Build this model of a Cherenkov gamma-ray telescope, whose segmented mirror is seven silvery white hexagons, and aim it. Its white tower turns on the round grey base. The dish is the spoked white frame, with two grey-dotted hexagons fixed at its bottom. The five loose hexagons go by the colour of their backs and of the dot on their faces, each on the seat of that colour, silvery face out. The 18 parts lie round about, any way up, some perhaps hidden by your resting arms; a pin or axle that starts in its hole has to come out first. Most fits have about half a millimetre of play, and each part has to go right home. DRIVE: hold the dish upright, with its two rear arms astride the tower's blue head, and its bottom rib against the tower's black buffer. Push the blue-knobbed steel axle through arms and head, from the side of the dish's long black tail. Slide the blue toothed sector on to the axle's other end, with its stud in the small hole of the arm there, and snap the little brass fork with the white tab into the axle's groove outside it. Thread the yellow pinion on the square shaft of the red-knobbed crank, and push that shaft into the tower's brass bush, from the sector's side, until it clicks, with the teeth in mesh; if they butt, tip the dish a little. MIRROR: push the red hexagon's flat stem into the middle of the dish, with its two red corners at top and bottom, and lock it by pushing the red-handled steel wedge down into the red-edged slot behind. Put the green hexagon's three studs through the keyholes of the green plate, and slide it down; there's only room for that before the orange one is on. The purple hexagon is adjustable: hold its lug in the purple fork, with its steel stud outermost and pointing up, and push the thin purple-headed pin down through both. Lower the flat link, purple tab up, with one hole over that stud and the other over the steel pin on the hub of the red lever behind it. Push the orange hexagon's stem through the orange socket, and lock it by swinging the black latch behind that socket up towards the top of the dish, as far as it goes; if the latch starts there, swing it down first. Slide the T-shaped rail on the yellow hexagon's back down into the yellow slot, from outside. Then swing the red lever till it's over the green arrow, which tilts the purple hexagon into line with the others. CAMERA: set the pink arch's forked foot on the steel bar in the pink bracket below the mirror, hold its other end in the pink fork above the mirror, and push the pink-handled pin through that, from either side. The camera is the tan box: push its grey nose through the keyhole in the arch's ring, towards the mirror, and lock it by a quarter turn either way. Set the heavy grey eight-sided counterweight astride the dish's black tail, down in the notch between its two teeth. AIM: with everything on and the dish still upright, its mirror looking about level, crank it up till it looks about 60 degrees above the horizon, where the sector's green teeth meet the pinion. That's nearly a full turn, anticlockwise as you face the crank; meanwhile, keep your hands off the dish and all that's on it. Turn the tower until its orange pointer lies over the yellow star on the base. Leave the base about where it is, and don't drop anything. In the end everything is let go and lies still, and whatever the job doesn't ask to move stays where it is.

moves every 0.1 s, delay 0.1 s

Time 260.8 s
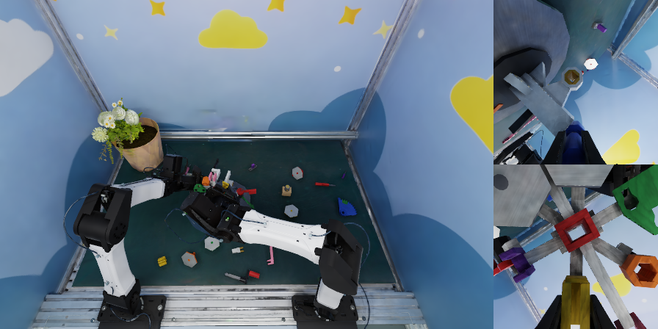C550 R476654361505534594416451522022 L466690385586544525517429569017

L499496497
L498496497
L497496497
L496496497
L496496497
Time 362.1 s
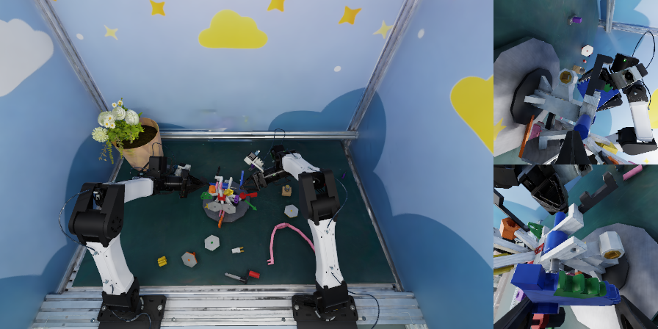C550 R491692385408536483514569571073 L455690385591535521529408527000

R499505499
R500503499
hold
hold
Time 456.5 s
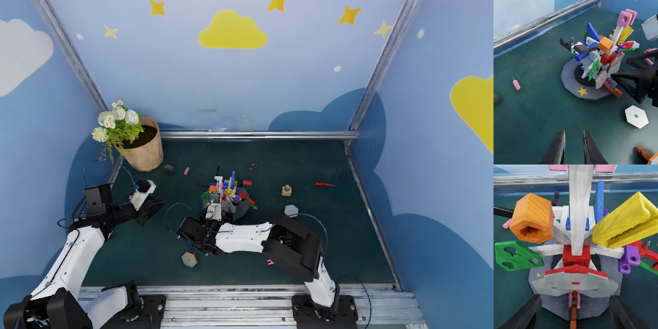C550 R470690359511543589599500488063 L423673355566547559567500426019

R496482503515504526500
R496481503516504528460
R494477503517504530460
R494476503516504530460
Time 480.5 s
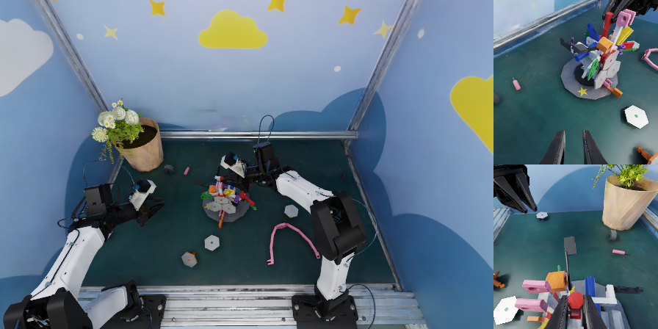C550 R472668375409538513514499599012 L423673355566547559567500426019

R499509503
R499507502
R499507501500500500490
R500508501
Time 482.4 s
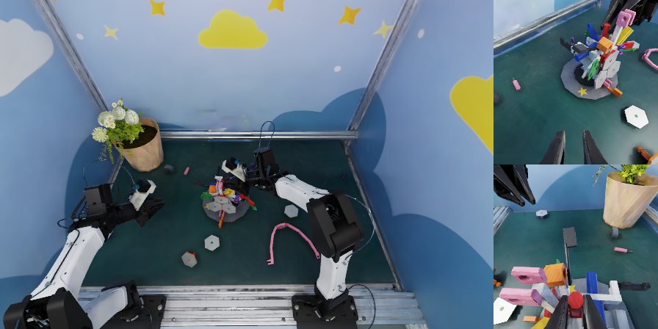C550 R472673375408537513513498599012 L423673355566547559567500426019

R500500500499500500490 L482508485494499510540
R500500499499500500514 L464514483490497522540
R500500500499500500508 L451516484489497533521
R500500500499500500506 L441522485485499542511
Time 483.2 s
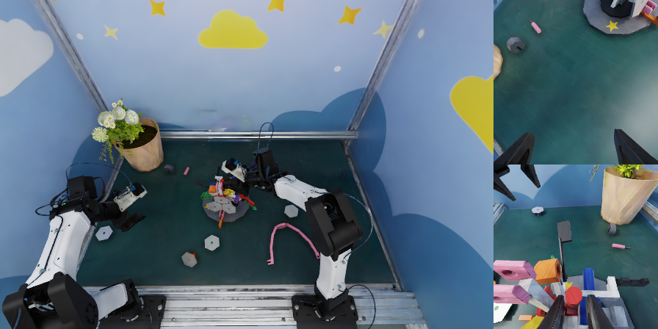C550 R473675377409538515515498599020 L398681352529582549565521427078

R522483490499496502500 L435527482470511543500
R525476487498496501500 L437526482468513540500
R528467487499497500500 L440525483467515537500
R533458476495499496500 L446523484469515532500
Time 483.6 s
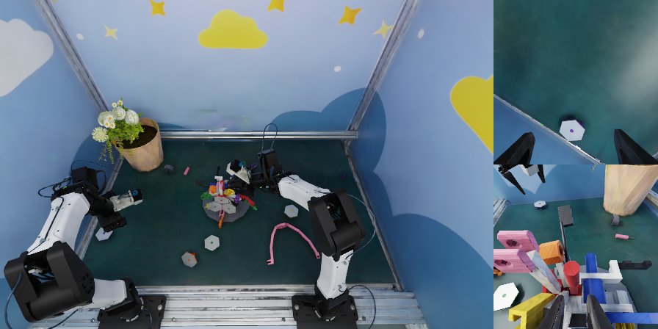C550 R478678375410542513515503599020 L380689350498597525548523415078

R538453466492501491500 L452521486471514528500
R532457454491507482500 L461518488475513523500
R525466445491512473500 L467515492479511519500
R510487438489516466500 L475512495485509514500
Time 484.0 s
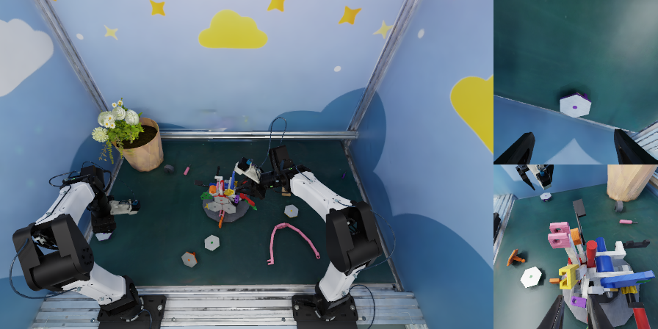C550 R487670366417554512520509598020 L367697347477597501534509406078

R498503436486519463500 L480510497489507510500
R488519444488519462540 L485510497493504507500
R484526453491519461540 L487514494494502505500
R479532466494515461540 L492512493494502504500
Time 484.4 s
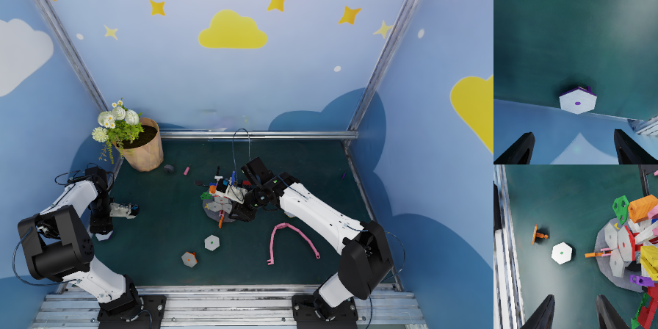C550 R481673343443582508529511595048 L363700348469595496527505404078

R475538475495511460520 L494510491493501503500
R476539490496509464510 L496507491494501502500
R477534499496507469500 L496505491494501502500
R483524507497506478500 L497505490494501502500
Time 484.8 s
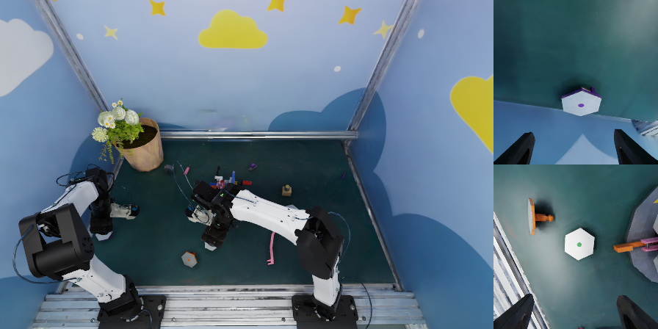C550 R467690333481598503535504594078 L362702348468595497526506404078

R487516511498505485500 L498505490494500501500
R497507507498504491500 L498505490494500501500
R500502504499503494500 L499503492495500501500
R503501502499503497500 L500501494496500500500
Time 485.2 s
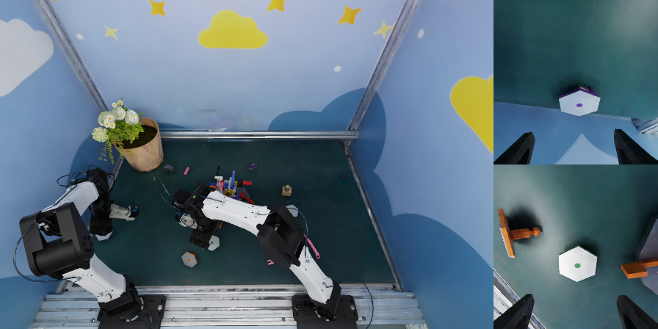C550 R461700335498600500537501593078 L361703347466594494526503404078

R502503502 L501500495
R501499502 L501500497
R500497502
R499494502
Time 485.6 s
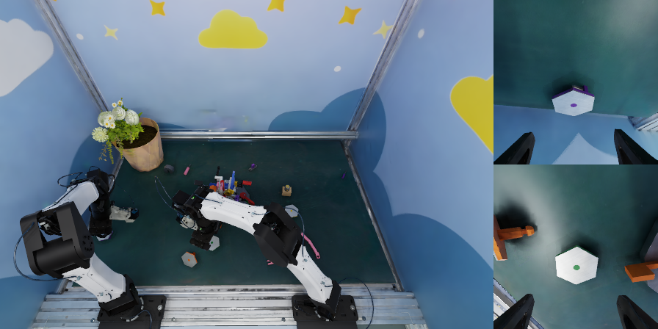C550 R462703335501600499538500593078 L361703346466594491526500403078

R500494502
R500494502
R500494502
R500494502 L500500502
R500494501 L500499502
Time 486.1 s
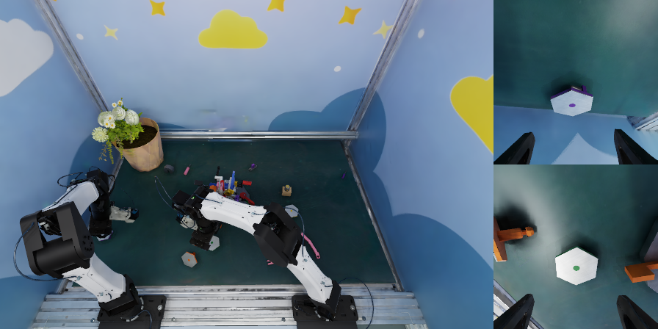C550 R462703335501600499539500592078 L361703345466594491526500403078

R500495501 L500499502
R500494501
R500495501 L500499502
R499495501
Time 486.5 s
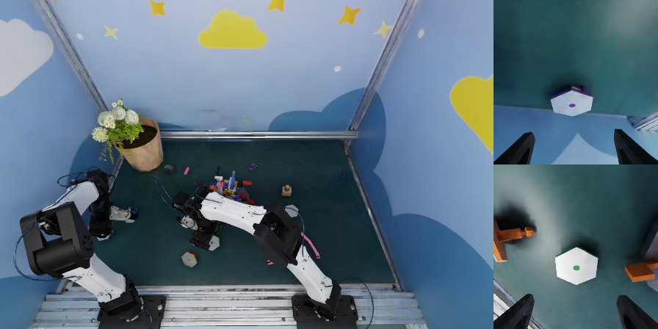C550 R462703335501600499539500592078 L361703345466594491526500403078

R499495501
R499496501 L500499502
R500497500
R500498500
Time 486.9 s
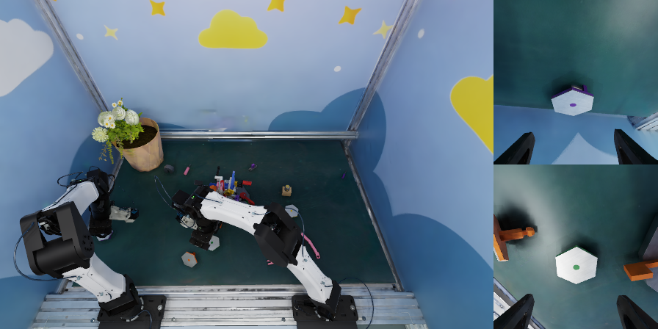C550 R462702336500600500539500592078 L361703346466594491526500403078

R500498500
R500498500
R500498500
R500498500
R500498500
R500498500
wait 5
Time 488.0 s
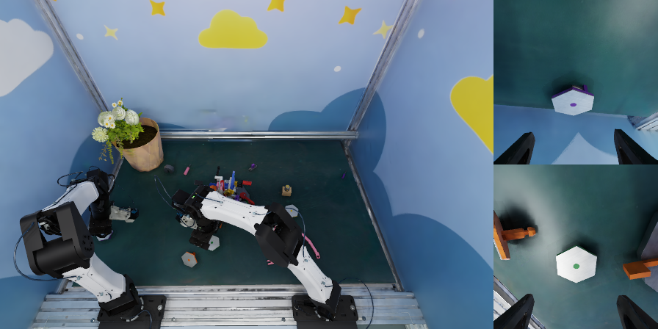C550 R461701336500600500539500592078 L361703346466594491526500403078

R499512501500500501500 L496511501502500502500
R497520502 L492519501503499504500
R497522503501500502500 L491522501503499504500
R496523503 L490522498501499503500
R497523503 L489518499501500503500
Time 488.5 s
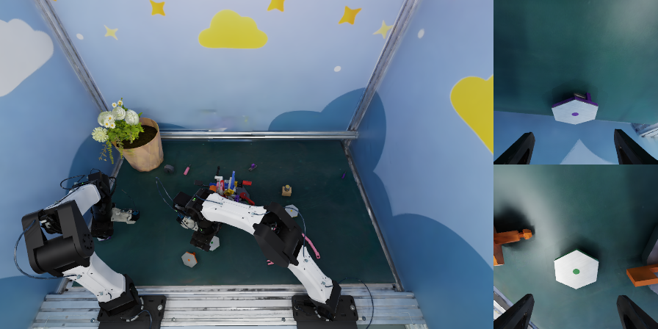C550 R462706335499600500539500592078 L360708346465594493527502404078

R497519502 L490515498501501503500
R497517502500500501500 L492514496
R498516502 L493513496
R499517501 L494513496499500502500
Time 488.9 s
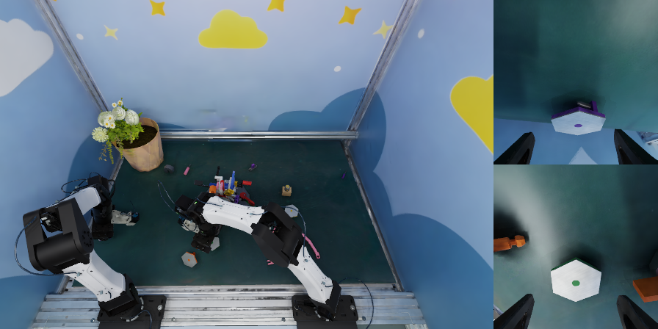C550 R461709336498600501539500592078 L358711346465593494527504404078

R501518500 L495511496
R502519500498500498500 L495511494
R502519499498500498500 L495511492498500501500
R502519499498500497500 L496511491
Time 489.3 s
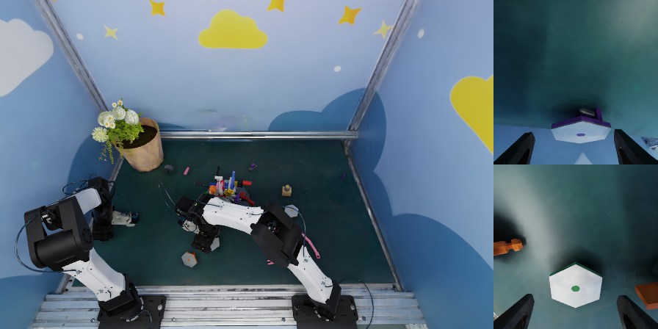C550 R461710336497600501539500592078 L357714346464593494527504404078

R503519499498500497500 L497509493
R503518499498500497500 L498506494
R503518499498500497500 L498504494
R504518498498500497500 L498504494
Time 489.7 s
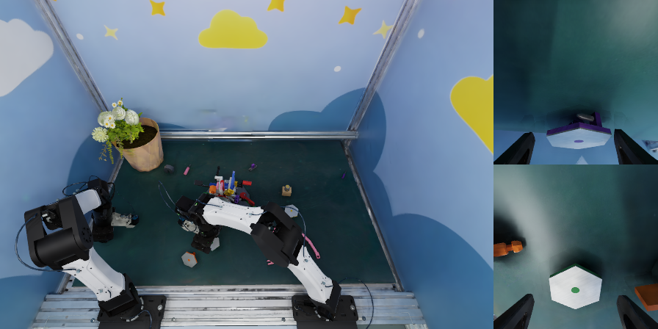C550 R461710336497600502539500592078 L356715346465593494527504404078

R504518498498500497500 L498504494
R504517498498500497500 L499503495
R502512499 L499501497
R501505500
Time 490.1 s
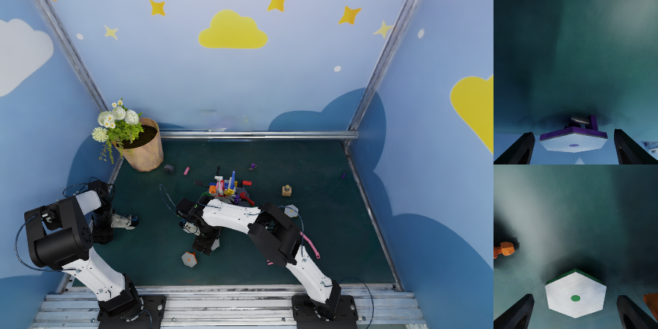C550 R462714335499600500539500592078 L356716345464593493526503404078

hold
hold
hold
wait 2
R500499500500500500460 L500500500500499500460
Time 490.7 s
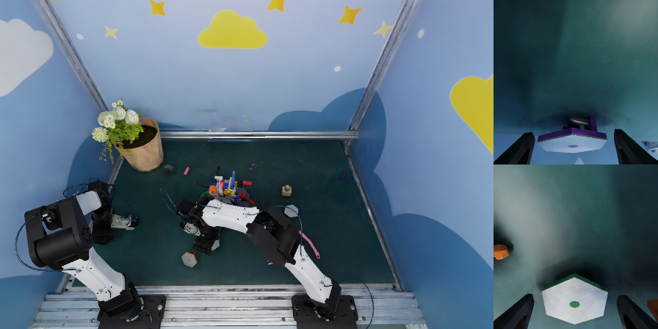C550 R462715336499600500539500592078 L356716344464593492526502404078

R500499500500500500460 L500500500500499500460
R500499500500500500460 L500500500500500500460
R500499500500500500460 L500500500500500500460
R500499500500500500460 L500500500500500500460
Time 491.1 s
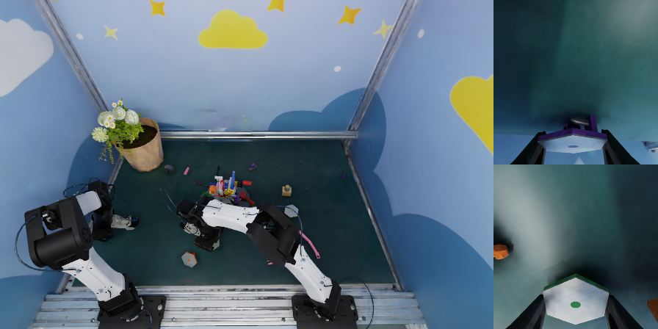C550 R462715336499600500539500592053 L356716344464593492526502404054

R500499500500500500460 L500500500500499500460
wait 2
R500496499 L500497499
R501493499499500499490 L501494498499500500490
R501483499 L501484499
R499474500500500501490 L500475501
